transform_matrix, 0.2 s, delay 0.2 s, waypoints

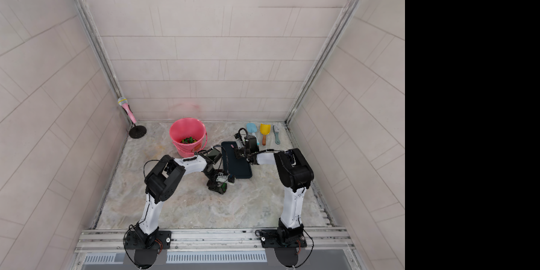R 491 -156 21, 68 33 -65, -44 90 0, 6. L 236 -54 27, -28 -57 -77, 91 -42 -2, 67. Camera -127 66 892, 65 -1 -76, -1 -100 0
right matrix: -0.584 -0.441 0.681 0.491 -0.290 0.898 0.332 -0.156 -0.758 -0.004 -0.652 0.021; gripper: 0.006
left matrix: 0.314 0.906 -0.284 0.236 0.702 -0.423 -0.573 -0.054 -0.639 -0.019 -0.769 0.027; gripper: 0.067

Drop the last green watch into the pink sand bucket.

right matrix: -0.589 -0.441 0.678 0.492 -0.282 0.898 0.339 -0.154 -0.758 0.009 -0.652 0.036; gripper: 0.000
left matrix: 0.319 0.904 -0.283 0.235 0.700 -0.426 -0.573 -0.054 -0.639 -0.015 -0.769 0.042; gripper: 0.045
